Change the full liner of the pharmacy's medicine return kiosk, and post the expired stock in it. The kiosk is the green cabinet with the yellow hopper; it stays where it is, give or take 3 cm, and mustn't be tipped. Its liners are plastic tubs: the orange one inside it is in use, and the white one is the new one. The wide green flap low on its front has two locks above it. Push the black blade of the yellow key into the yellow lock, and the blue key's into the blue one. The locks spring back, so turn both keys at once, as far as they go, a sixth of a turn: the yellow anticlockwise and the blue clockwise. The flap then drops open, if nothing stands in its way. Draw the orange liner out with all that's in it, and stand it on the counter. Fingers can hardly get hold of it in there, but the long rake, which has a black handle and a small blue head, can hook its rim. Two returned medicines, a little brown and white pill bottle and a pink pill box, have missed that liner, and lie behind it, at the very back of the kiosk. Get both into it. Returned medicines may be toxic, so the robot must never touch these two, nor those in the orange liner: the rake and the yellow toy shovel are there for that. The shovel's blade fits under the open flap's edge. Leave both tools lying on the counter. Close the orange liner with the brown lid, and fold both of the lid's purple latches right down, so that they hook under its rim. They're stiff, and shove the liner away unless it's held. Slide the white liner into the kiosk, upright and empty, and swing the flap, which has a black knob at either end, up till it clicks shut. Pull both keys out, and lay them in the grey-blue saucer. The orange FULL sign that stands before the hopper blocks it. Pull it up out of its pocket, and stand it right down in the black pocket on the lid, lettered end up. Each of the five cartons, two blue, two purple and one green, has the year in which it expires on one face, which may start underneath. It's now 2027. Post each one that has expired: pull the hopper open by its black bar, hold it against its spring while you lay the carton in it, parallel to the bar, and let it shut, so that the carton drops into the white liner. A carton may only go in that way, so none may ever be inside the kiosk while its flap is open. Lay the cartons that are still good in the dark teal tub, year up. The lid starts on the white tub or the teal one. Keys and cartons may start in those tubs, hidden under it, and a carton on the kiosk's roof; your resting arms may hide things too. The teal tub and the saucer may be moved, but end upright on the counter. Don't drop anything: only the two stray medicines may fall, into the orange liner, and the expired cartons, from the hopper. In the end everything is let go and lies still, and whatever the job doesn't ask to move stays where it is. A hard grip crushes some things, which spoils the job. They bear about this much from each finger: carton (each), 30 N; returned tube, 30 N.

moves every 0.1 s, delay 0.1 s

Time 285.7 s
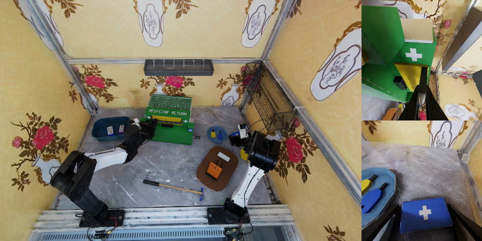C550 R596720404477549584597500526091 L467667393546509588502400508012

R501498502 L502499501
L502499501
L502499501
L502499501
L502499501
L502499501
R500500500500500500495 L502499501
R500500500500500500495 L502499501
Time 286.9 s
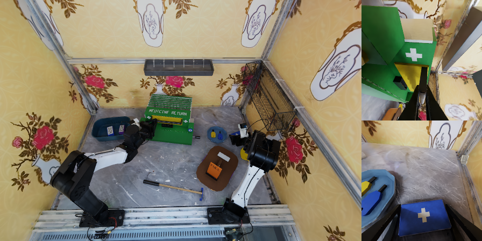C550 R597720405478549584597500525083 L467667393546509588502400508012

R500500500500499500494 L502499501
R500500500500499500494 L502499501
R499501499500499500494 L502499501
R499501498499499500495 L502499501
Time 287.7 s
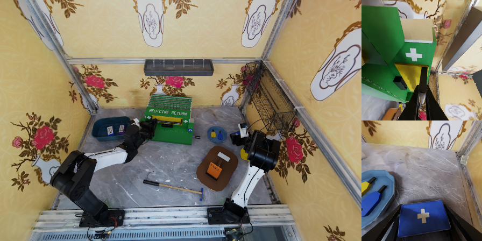C550 R597719406478549584597500525076 L467667393546509588502400508012

R466453489498501504500 L502499501
R448457490498503506500 L502499501
R437469488495505508500 L502499501
R439466495495507509500 L502499501
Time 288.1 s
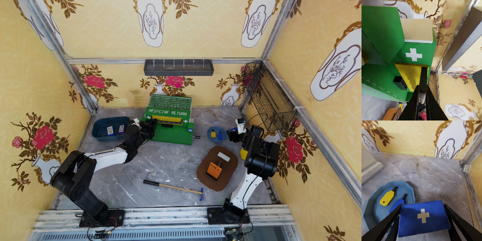C550 R584706403474549583596504528076 L467667393546509588502400508012

R447455502496509509500 L502499501
R453448505496511509500 L502499501
R456445506496511510500 L502499501
R457444507496511510500 L502499501
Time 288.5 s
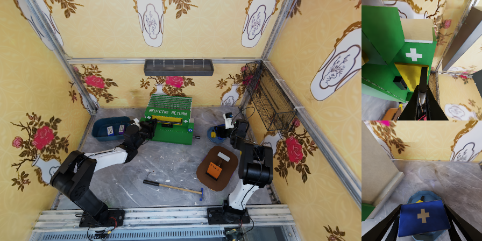C550 R563694404471551581596513527076 L467667393546509588502400508012

R457445506495511510500 L502499501
R457446504494511510500 L502499501
R457446503495511510500 L502499501
R458451504494511509500 L502499501
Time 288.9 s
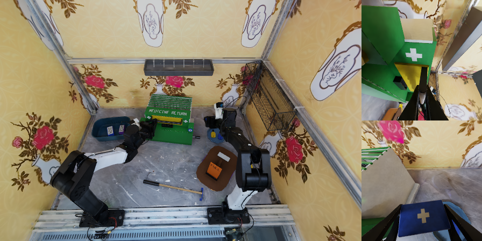C550 R544678408469551580595523523076 L467667393546509588502400508012

R458457506493512509500 L502499501
R456457505493512509500 L502499501
R454461504493512510500 L502499501
R451472497492513511500 L502499501
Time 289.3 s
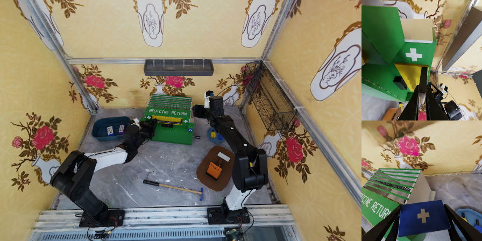C550 R526661410467550580593532519076 L467667393546509588502400508012

R450478491492513511500 L502499501
R448487483492514512500 L502499501
R448491478493514513500 L502499501
R450497475494514514500 L502499501
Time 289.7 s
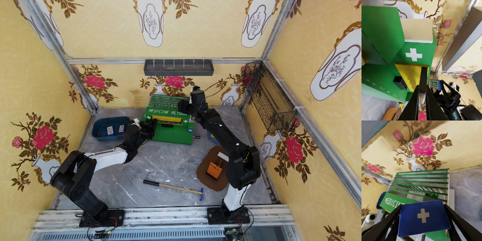C550 R504654406465552578589543512076 L467667393546509588502400508012

R453498475496514515500 L502499501
R475497487498513511500 L502499501
R494495498500511507500 L502499501
R508494506501510504500 L502499501
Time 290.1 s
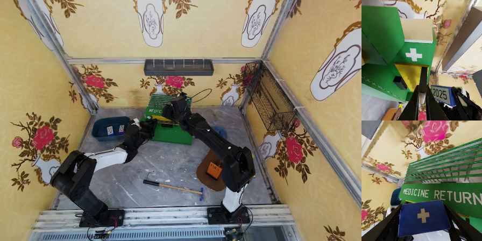C550 R486655397462553576584554505076 L467667393546509588502400508012

R512494509502509502500 L502499501
R510493507503507502500 L502499501
R510493507503506501500 L502499501
R508493506503505501500 L502499501
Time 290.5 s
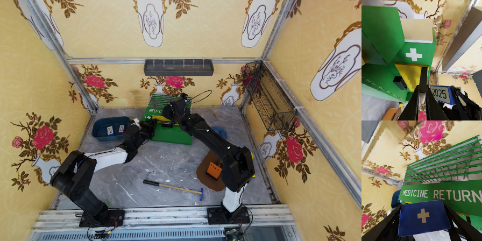C550 R487655397465553577583555500076 L467667393546509588502400508012

R505493504503503501500 L502499501
R502494502 L502499501
R500496500 L502499501
R500497499 L502499501
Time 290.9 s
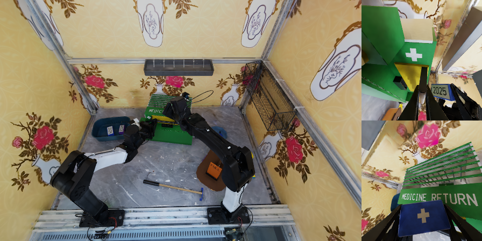C550 R489654399467551579583556498076 L467667393546509588502400508012

R500499498 L502499501
R500499498 L502499501
R500500498 L502499501
R500500498 L502499501
R500500498 L502499501
R500500498 L502499501
R500499498 L502499501
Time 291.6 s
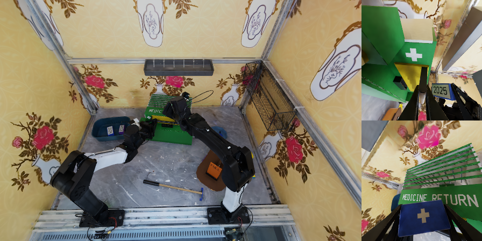C550 R489653399467551580583556499076 L467667393546509588502400508012

R500498498 L502499501
R500497498 L502499501
R500497498 L502499501
R500498499 L502499501
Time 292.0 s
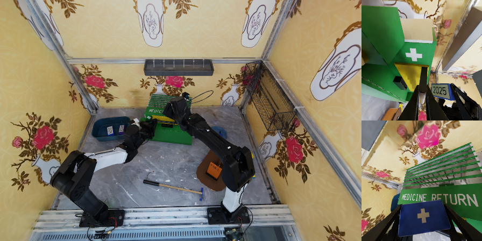C550 R489654399467551580583556498076 L467667393546509588502400508012

L502499501
L502499501
L502499501
L502499501
R510507483492504484500 L501501497
R521514466486509468500 L501503494
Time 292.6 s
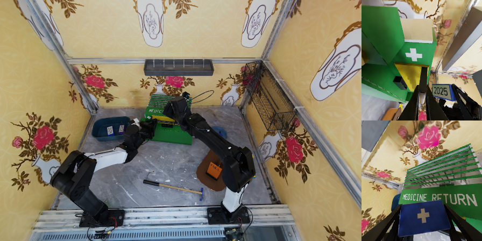C550 R489653399467550580583556499076 L467667393546509588502400508012

R523513456484512457500 L500506490
R519517451483511452500 L499509487
R512535458483510454500 L498511486
R509549465483510457500 L497513486
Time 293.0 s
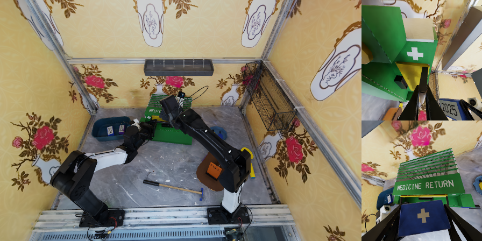C550 R490649387489564576595530488076 L466668392547507588502400507012

R510542479488509469500 L497514486
R510525492495507481500 L497516486
R512509498499506489500 L497517486
R511501502501505493500 L497518487
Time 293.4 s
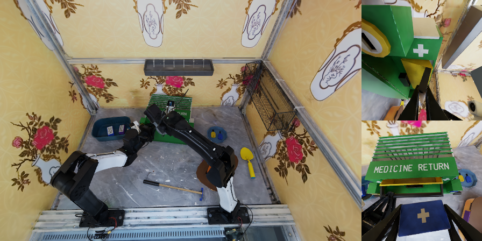C550 R489660379509572568599503483076 L466670390547506588502400506012

R508502502501504494500 L497519488
R506504502500503494500 L497520489
R506504502500503495500 L498518491
R505505502500503495500 L498516492498498501500
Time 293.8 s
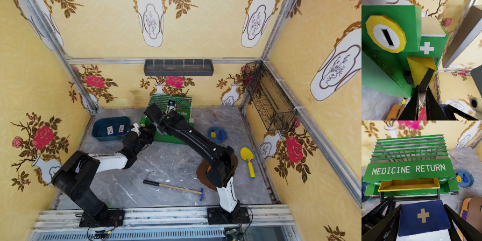C550 R490659379511572569598502482076 L466672388547505588502400505012

R504505503500502495500 L498514492497498501500
R502506502500501496500 L498515492496498501500
R501505501 L498515492496498501500
R501502500 L498514492496499501500
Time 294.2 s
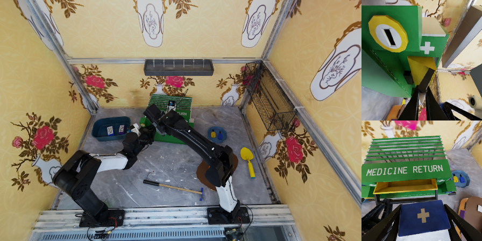C550 R491659380515571569598499480076 L466672388547504588502400504012

L499512494497499501500
L499507496
L499505497
R499502499 L499505497
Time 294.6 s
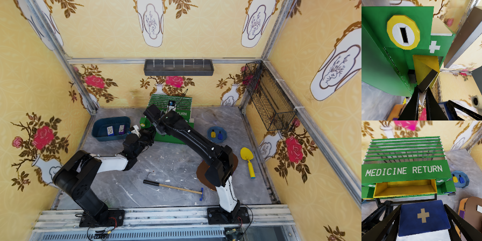C550 R491659380516570569598498479076 L466675387547506588502400506012

L499504497
L499503497
L499503497
L499503497
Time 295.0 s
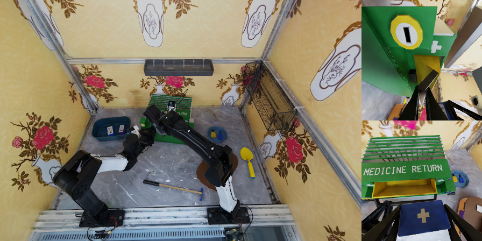C550 R491660380516571569598497479076 L466675386547507588502400506012

L499503497
L499503498
L499502498
L499502498
L499502498
L499502498
L499502498
L500502498
L499502498
L499502498
L500502498
L499501498
L499504497
L499508497
L499510497
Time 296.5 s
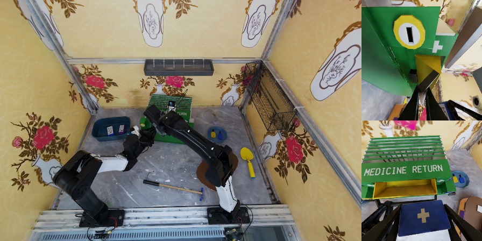C550 R491660380516571569598498479076 L466676386546507588502400507012

L499511497
R495503511499500501500 L499512497
R490508522499500503500 L499513498
R484512527499500501500 L499515498
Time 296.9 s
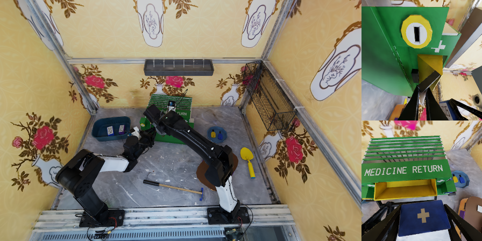C550 R491660381516570569598499479076 L466677386546505588501400505012

R483519527499500499500 L500516499
R487517517 L500518500497500501500
R493511508 L500519501496500501500
R497503504 L500521502495500502500
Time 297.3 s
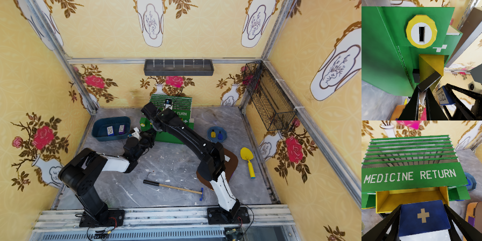C550 R487664387516571569598498479076 L466678386546503589501400503012

R497500504 L500522503495500502500
R497500504 L500521503495500502500
R497502503 L500519504494499502500
R499505502 L499517504494499502500
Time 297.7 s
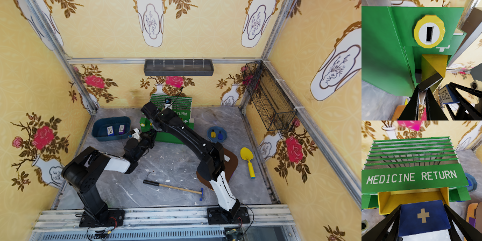C550 R486663388515570570598499479076 L466680385546502589501400502012

R500506501 L499515504494499502500
R500504501 L500515504494500502500
L500515504494500502500
L500514504495500502500
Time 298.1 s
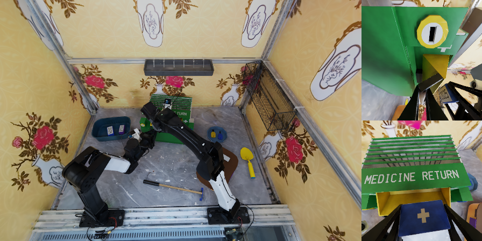C550 R486664388516571569598498479076 L466680385546503589501400503012

L499513504495499502500
L499511504496499502500
L499510504496499501500
L499508503497499501500
